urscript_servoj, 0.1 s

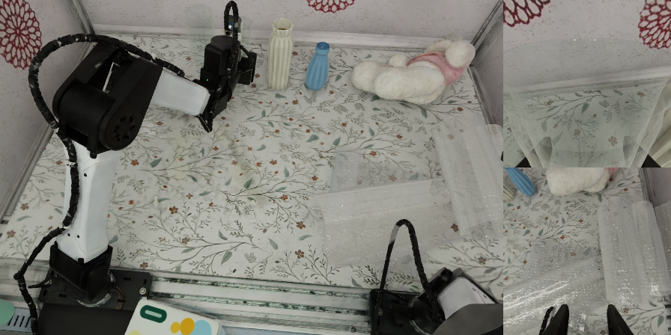R joints -45 55 69 -79 -29 -32, 187 -376 267, 61 7 -78, -6 -99 -14, 35. L joints -26 127 74 36 -20 -3, 559 94 120, 96 -9 -27, -11 -99 -5, 64. Camera -121 3 692, 52 4 -85, 8 -100 0
servoj([-0.7894, 0.9557, 1.1961, -1.3773, -0.5032, -0.5501]) # right
rq_move(159) # right
servoj([-0.4493, 2.2099, 1.2842, 0.6220, -0.3556, -0.0478]) # left
rq_move(78) # left

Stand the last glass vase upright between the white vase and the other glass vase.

rq_move(158) # right
servoj([-0.4403, 2.2823, 1.3516, 0.8211, -0.3233, -0.0171]) # left
rq_move(190) # left
